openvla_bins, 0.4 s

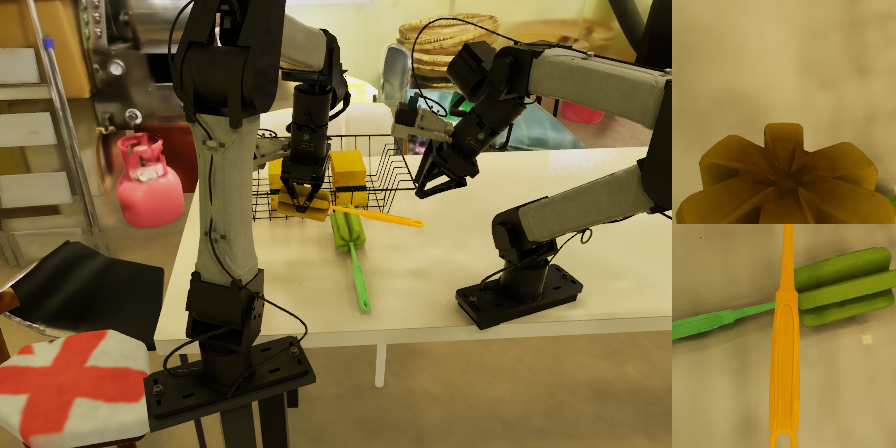R 138 -63 862, -59 63 50, 11 -55 83, 43. L -54 -41 908, -10 84 53, 13 -51 85, 43. Camera 557, 0 -85 -53

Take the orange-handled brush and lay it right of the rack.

116 144 142 129 126 129 115 128 128 128 128 128 128 89
